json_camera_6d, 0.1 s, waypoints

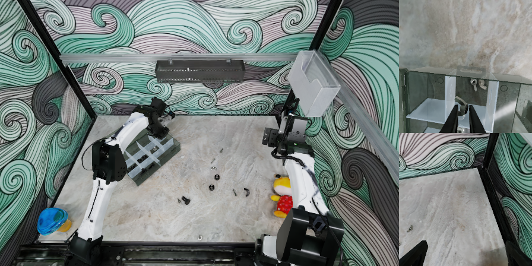R 325 12 799, 16 -17 97, 98 16 -14, 92. L -195 12 1020, 9 38 92, 79 54 -30, 13. Camera 866, -1 -64 -76
{"right": {"position": [0.325, 0.012, 0.799], "rotation": [0.128, -0.973, -0.190, 0.978, 0.155, -0.137], "gripper": 0.092}, "left": {"position": [-0.195, 0.012, 1.020], "rotation": [0.610, -0.752, 0.251, 0.787, 0.539, -0.300], "gripper": 0.013}}

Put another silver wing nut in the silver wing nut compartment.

{"right": {"position": [0.325, 0.012, 0.799], "rotation": [0.124, -0.972, -0.198, 0.979, 0.153, -0.136], "gripper": 0.092}, "left": {"position": [-0.193, 0.017, 1.028], "rotation": [0.607, -0.759, 0.236, 0.789, 0.540, -0.294], "gripper": 0.000}}
